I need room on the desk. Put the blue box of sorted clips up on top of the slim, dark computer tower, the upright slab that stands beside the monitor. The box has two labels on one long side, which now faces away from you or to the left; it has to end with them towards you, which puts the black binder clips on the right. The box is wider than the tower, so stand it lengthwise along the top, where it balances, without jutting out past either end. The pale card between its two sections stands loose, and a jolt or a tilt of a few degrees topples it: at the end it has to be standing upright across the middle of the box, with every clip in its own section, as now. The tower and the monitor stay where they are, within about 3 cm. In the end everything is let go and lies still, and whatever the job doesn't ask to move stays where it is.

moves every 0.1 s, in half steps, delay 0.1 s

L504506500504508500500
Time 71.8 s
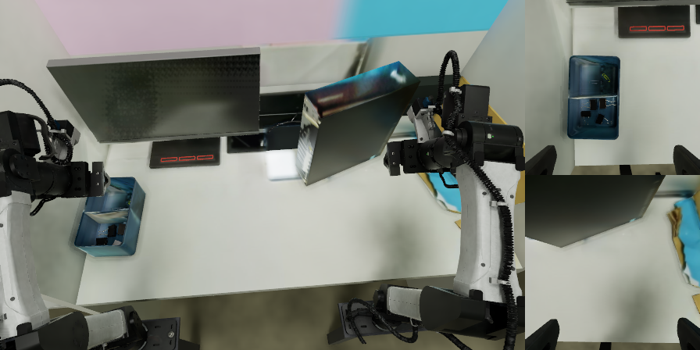C558 R577650346496588548600501508094 L402650335499589546600500504094

L506512502506514498500
L509528488500528498500
L511530475498540498500
L512534467492550496495
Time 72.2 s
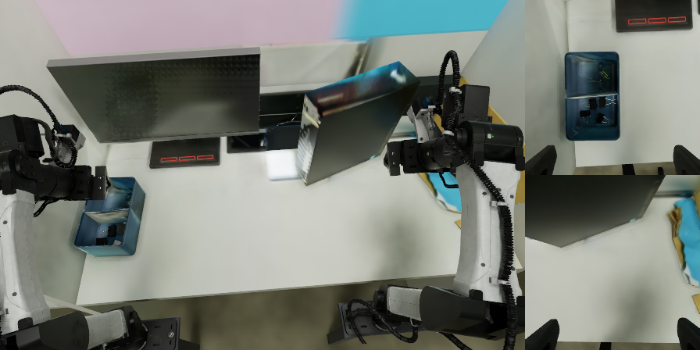C558 R577650346496588548600501508094 L401655335501590543600499499094

L516538465486556493495
L518534465490558498491
L518538467490560500494
L516536469492560502491
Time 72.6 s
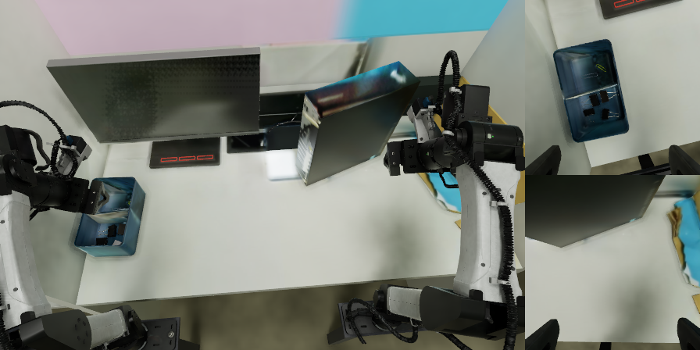C558 R577650346496588548600501508094 L400660331508592538597501478085

L513530471496560504493
L506534468492558510490
L500538466487556513493
L498536466485554515490
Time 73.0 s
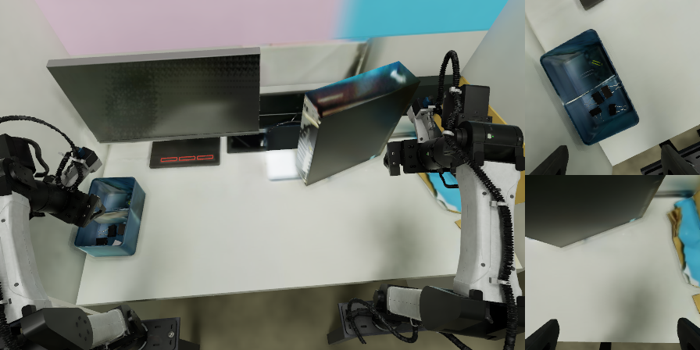C558 R577650346496588548600501508094 L399665328511594534588506454073

L494536468485554517493
L496536468483554517490
L498536468483554515493
L499534470483554515490
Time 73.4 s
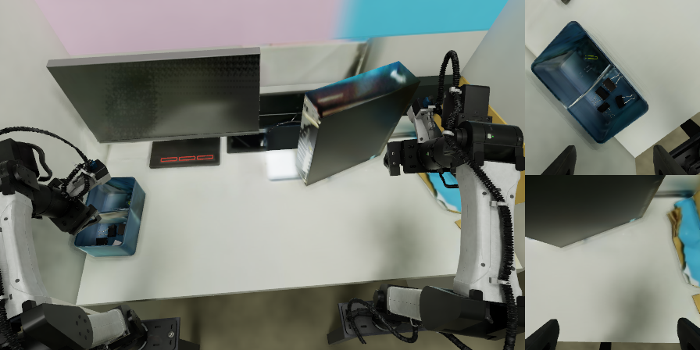C558 R577650346496588548600501508094 L397669326509596527574512434060

L501532470481556515494
L501534472479556515491
L499534470479554513494
L502536468477556513491
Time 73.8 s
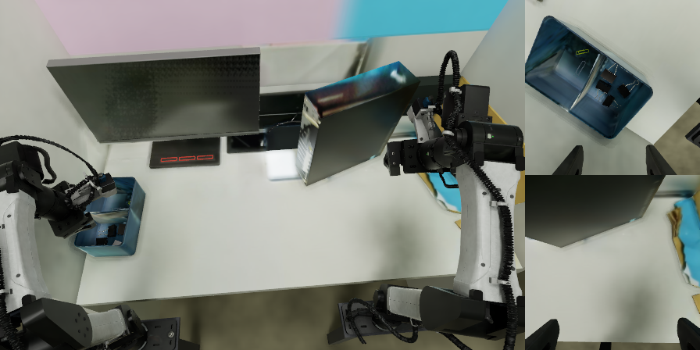C558 R577651346496588548600501508094 L395673324505598520555514418049

L500534468475556513494
L499536470473556511492
L499538470474556509495
L497540470472556507494
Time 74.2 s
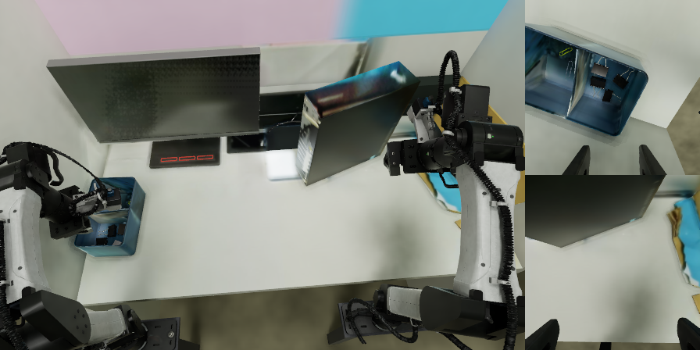C558 R577651346496588548600501508094 L394678322501599511532510406038

L495542472470556507500
L491544482476546505500
L487546485482534503500
L487542489486526501500
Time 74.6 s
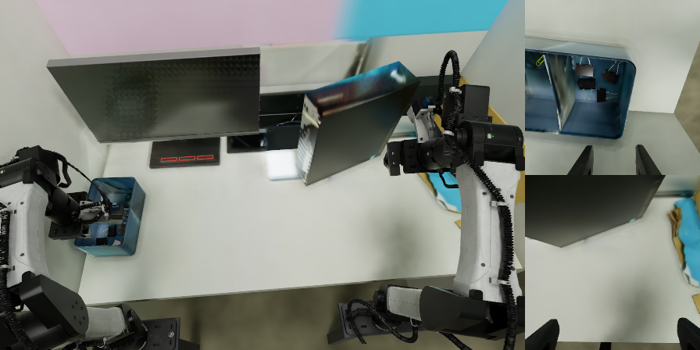C558 R577651346496588548600501508094 L392684320498600501510501401034

L488534491490520502500
L492526492490514500500
L497522486490508498500
L499522480490502496500
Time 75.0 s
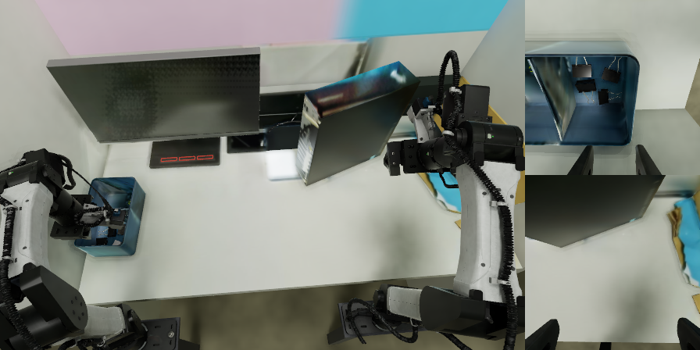C558 R577651346496588548600501508094 L390688322496600500502500400034

L503522476490502496500
L511512477490500492500
L521498479492500490500
L521494479492500490500
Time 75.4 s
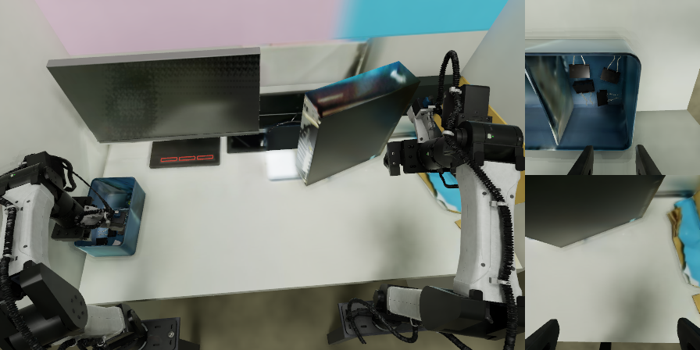C558 R577651346496588548600501508094 L389690321496600500502500400034

L519494479492500490500
L519494479492500490500
L519494479492500490500
L519494479492500490500
L519494479492500490500
L519494479492500490500
L519494479492500490500
L515494483494500492500
L511494489
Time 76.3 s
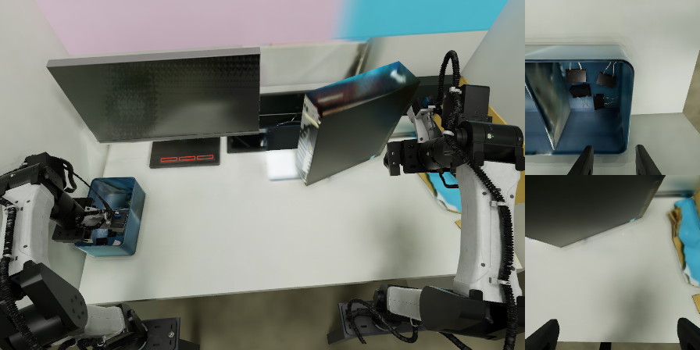C558 R577651346496588548600501508094 L391690320499600498502498400034

L506494492
L504494494
L504494494
L504494494
L504494494
L504494494
